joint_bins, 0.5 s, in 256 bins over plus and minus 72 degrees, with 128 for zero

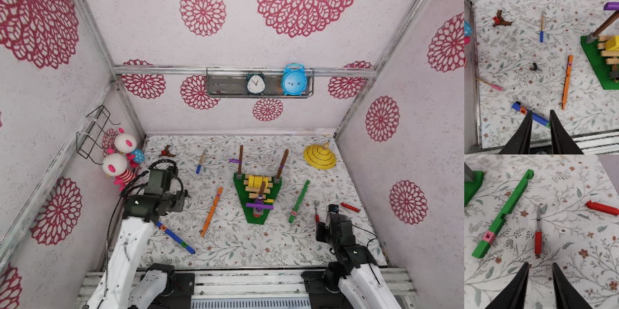R joints 5 30 13 -35 10 12, 194 -318 52, 63 -13 -76, -17 -99 2, 35. L joints -8 60 62 -62 0 -1, 249 272 208, 50 -6 -86, -14 -99 -1, 27. Camera -93 83 909, 62 -3 -79, -2 -100 2

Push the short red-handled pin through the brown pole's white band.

128 128 128 128 129 128 100 128 128 128 128 128 128 77
